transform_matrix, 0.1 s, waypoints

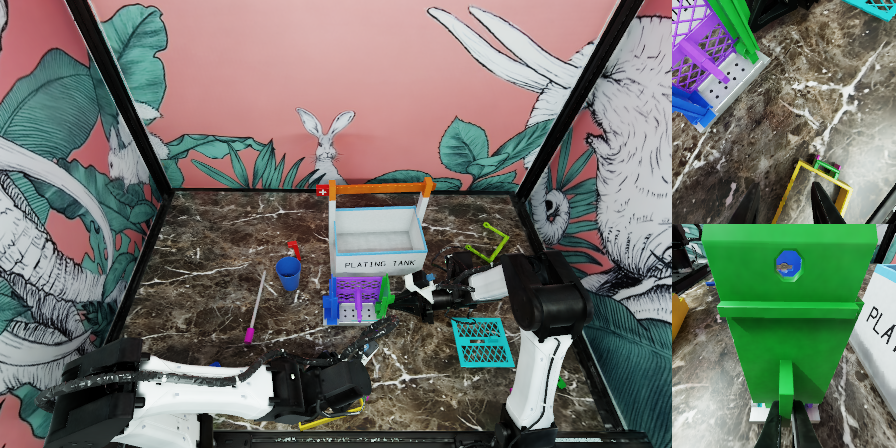R 314 -106 51, 0 97 -26, 100 0 0, 7. L 134 12 99, 52 -40 -76, -72 -67 -14, 34. Camera -136 48 887, 64 -1 -76, 0 -100 1
right matrix: 0.001 1.000 -0.005 0.314 0.259 0.004 0.966 -0.106 0.966 -0.002 -0.259 0.051; gripper: 0.007
left matrix: 0.454 -0.725 0.518 0.134 -0.623 -0.674 -0.397 0.012 0.637 -0.143 -0.758 0.099; gripper: 0.034

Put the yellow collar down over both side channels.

right matrix: 0.006 1.000 -0.006 0.313 0.257 0.004 0.966 -0.106 0.966 -0.008 -0.257 0.051; gripper: 0.000
left matrix: 0.359 -0.874 0.327 0.090 -0.756 -0.478 -0.447 0.036 0.547 -0.087 -0.832 0.082; gripper: 0.035
